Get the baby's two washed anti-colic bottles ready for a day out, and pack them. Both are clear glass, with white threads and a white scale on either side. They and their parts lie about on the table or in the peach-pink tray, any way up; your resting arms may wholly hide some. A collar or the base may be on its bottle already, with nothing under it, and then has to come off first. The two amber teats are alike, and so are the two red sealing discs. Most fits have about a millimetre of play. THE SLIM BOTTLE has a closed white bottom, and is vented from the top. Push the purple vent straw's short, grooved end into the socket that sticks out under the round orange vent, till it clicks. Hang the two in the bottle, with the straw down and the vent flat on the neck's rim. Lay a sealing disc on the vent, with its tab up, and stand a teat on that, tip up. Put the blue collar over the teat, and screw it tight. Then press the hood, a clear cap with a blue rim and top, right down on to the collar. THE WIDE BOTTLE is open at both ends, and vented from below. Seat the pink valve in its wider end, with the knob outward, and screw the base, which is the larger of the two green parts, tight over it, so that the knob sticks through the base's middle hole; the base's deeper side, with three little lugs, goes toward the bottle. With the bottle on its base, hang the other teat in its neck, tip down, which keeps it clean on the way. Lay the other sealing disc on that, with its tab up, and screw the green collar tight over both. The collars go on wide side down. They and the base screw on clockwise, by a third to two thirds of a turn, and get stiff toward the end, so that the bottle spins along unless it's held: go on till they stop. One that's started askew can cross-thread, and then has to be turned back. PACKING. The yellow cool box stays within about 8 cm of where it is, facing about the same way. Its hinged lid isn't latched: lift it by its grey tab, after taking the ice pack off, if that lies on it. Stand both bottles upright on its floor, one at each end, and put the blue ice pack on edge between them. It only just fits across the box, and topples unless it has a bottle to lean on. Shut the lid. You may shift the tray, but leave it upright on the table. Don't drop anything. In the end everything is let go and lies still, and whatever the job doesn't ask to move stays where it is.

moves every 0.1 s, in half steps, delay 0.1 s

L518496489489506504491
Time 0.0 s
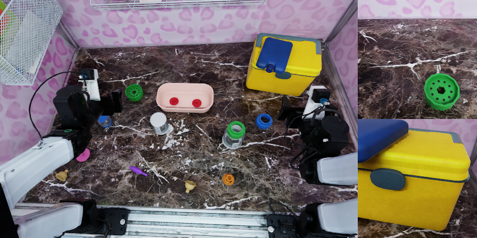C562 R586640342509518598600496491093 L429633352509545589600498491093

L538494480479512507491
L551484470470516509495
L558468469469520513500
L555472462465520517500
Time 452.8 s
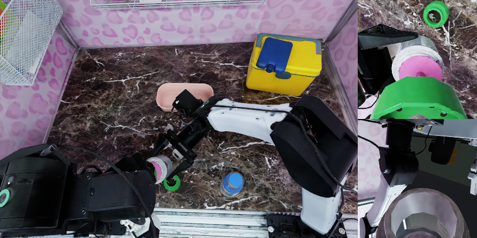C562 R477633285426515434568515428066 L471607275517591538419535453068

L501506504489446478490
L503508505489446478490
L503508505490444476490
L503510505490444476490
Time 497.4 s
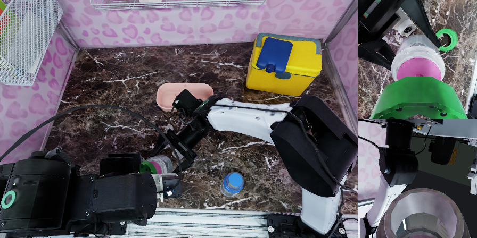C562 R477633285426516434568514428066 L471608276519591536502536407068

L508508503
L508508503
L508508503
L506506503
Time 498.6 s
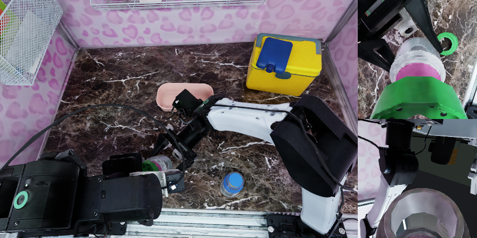C562 R477633285426516434568514428066 L472609276518591537513535407068

L500502500487452478490
L500502500488450476490
L500502500488448476490
L500502500488448476490
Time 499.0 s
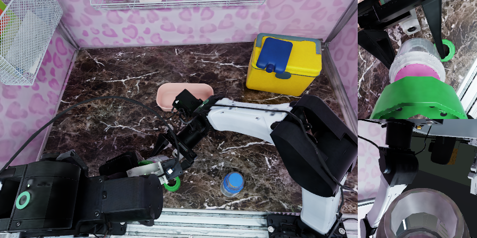C562 R477633285426516434568514428066 L472610276519591537537528411068

L500500500488448476490
L500500500488448476490
L500502500488448476490
L500502500488448476490
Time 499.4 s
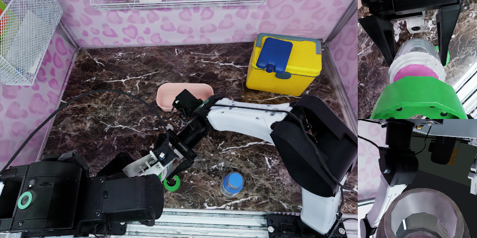C562 R477633285426516434568514428066 L472610276521591537561518422068

L500502500487448478490
L500500500488448476490
L498502500487450478490
L498502500487450478490
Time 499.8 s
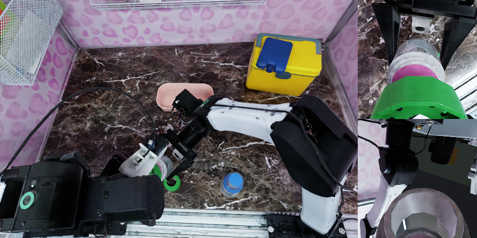C562 R477633285426516434568514428066 L473610277522590538579506440068

L498504498487450478490
L498502498487448478490
L498504498487448478490
L498502500487448478490
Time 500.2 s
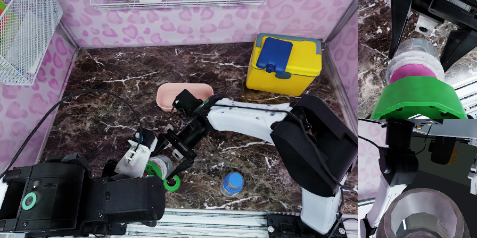C562 R477633285426516434568514428066 L473611276523590538592494461068

L498504500487448478490
L498504500487448478490
L496504499487450480490
L496504499487452480490
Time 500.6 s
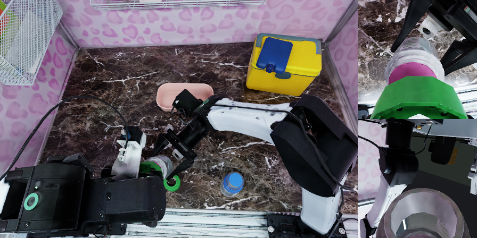C562 R477633285426516434568514428066 L473611276523589539597481485068

L496504499489458482490
L496504499490464486490
L494502499494472489490
L494500499495478493490
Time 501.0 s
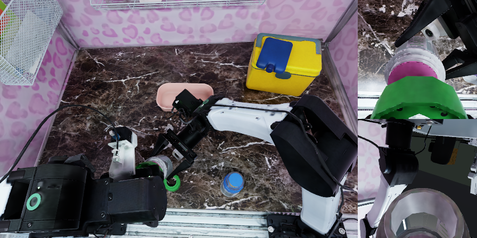C562 R477633285426516434568514428066 L473612276524589540596472506068

L494500499496486497490
L494500501498492500490
L494500501
L494500501
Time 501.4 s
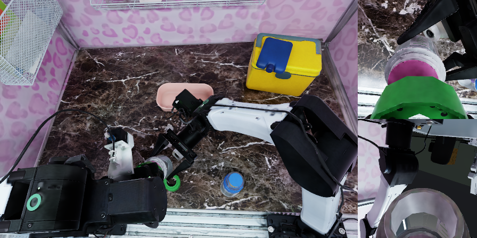C562 R477633285426516434568514428066 L473612276524589540594468514068

L494500501
L494500501
L494500501
L494500501
L496500499
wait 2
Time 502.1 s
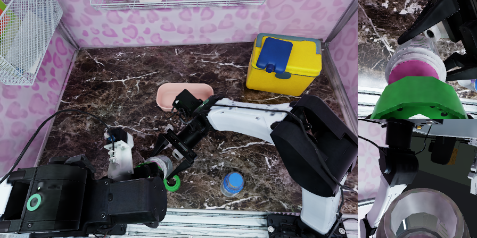C562 R477633285426516434568514428066 L473612276524589540594469514068

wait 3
L499502504
L498506510
L498510512
L494512511
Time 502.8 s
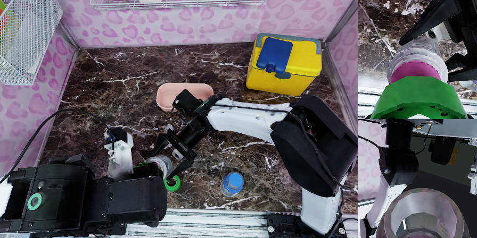C562 R477633285426516434568514428066 L472612277522589540594470515068

L497514508
L499512508
L501510506499504496490
L504506503497504495490
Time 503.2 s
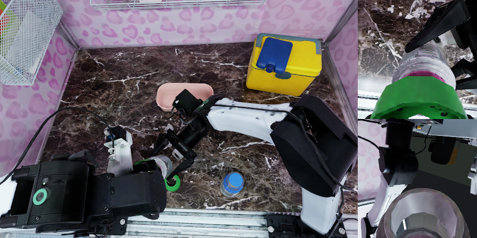C562 R477633285426516434568514428066 L471614278521589541595471515068

L504504499497504495490
L505504497497504495490
L505504495497504495490
L505504495497502495490
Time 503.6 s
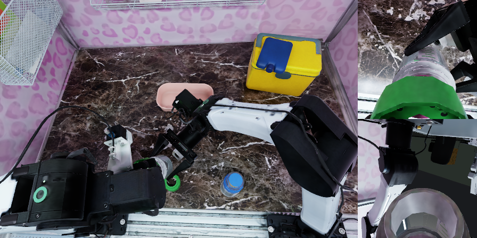C562 R477633285426516434568514428066 L471614279522589541595471514068

L503504496
L502502498
hold
hold
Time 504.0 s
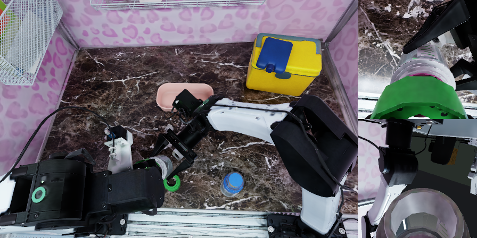C562 R477633285426516434568514428066 L472615279523589540594469514068

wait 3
L502502500
L506506503
L506506503
L504504503
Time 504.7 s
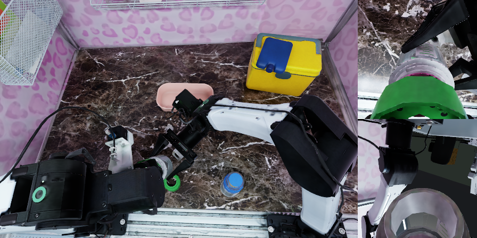C562 R477633285426516434568514428066 L472615279524589539594469514068

hold
hold
hold
L504508503
L505512505
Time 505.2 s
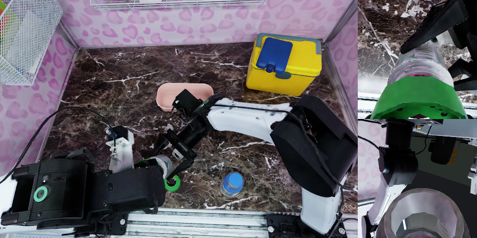C562 R477633285426516434568514428066 L472615279524589540594468514068

L503512505
L505512505
L507514505
L506512503
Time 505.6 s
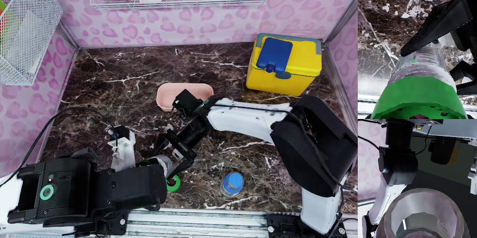C562 R477633285426516434568514428066 L472617280523589540594469514068

L508512503
L508510503
L505512505
L505512505
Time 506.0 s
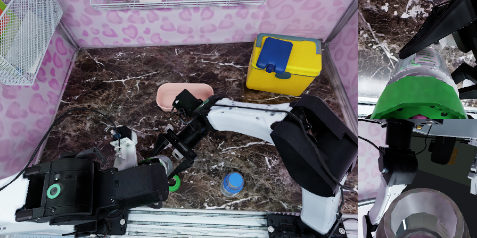C562 R477633285426516434568514428066 L473619280523589540594469514068

L505512505
L500500500
L500500500
R498496498
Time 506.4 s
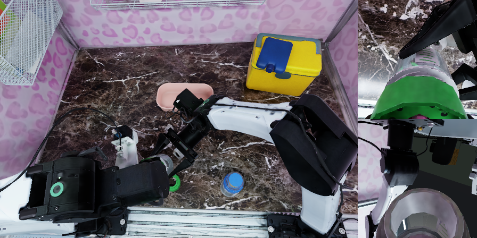C562 R477634286426516435567513427066 L473619281524589540594468514068

R498496498
R498496498 L500500500
R498496498 L502500502
R498496498
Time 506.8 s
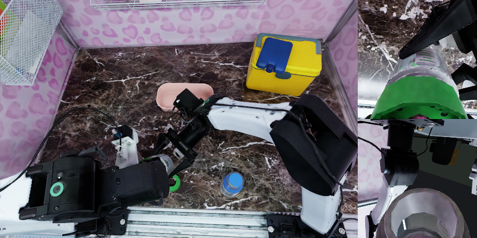C562 R477634286426516435567513427066 L473619281524589540594469514068

R498496498
R498496498
R498496498
R498496498
R498496498
R498496498
R498496498
R498496498
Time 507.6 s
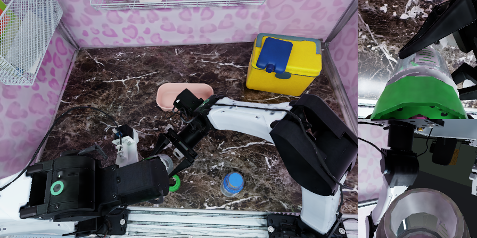C562 R477634286426516435567514427066 L473619281524589539594469514068

R500496498
hold
hold
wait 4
L502498502505520507490
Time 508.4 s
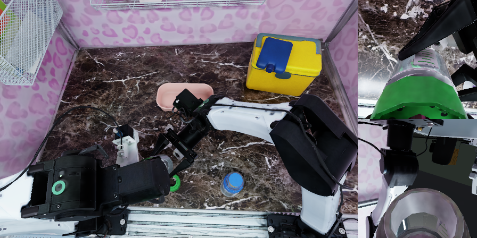C562 R477634286426516435567513427066 L473619281523589539594469514068

L502500502510540516490
L502500502512556524490
L500502498516566529490
R502504502 L498504498515570531490
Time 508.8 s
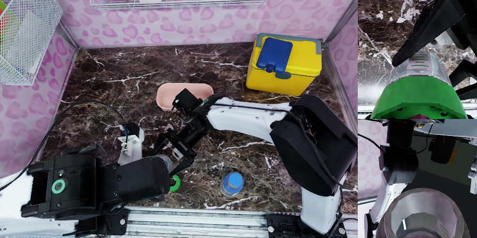C562 R477633286426515434568515428066 L474619282523589539597476497068

R502504502 L498504498517572533490
R502504502 L498506498517574533490
R502504502 L498506498517576533490
R502504502 L498506498517576533490
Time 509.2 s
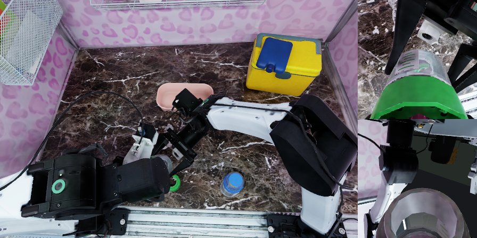C562 R477633286426515434568515428066 L474619282523590537592492463068

R502504502 L498508498517576533490
R502504502 L498508498517574533490
R502504502 L496508499517574533490
R502504500 L496510499517574533490
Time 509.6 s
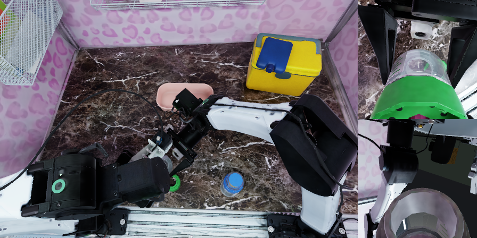C562 R477633286426515434568515428066 L474619282522590537574509433068

R500504500 L496510499517576533490
L496510497517576533490
L496510497517576533490
L496510497517574533490
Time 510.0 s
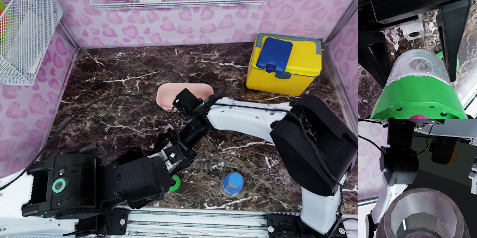C562 R477633286426516434567514427066 L474619282521591536543525413068

L496510499517574533490
L496510499517574533490
L496510499517574533490
L496510499517574533490
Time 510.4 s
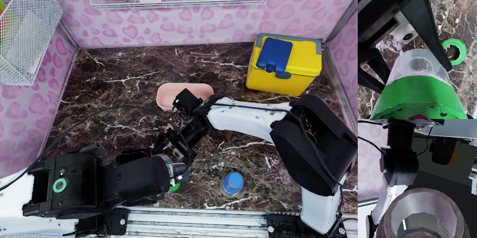C562 R477633286426516435567513427066 L474620282519591536506536407068

L496510499517574533490
L496510499517574533490
L496510499517574533490
L496510501517574533490
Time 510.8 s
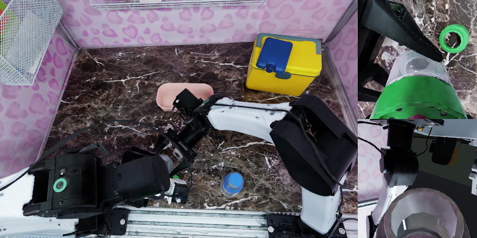C562 R477633286426516435567513427066 L474620282518591537467541415068

L496510501517574533490
L496512501517574533490
L496512499517574533490
L496512501517574533490
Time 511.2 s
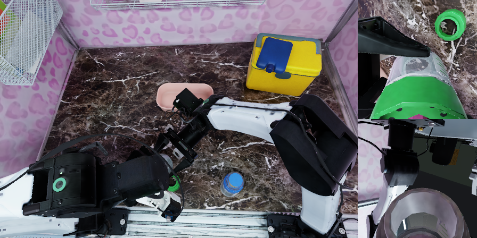C562 R477633286426516435567514427066 L474620282517591538434539436068

L496512501517574535490
L498512502517574535490
L498514502517574535490
L498514502517574535490
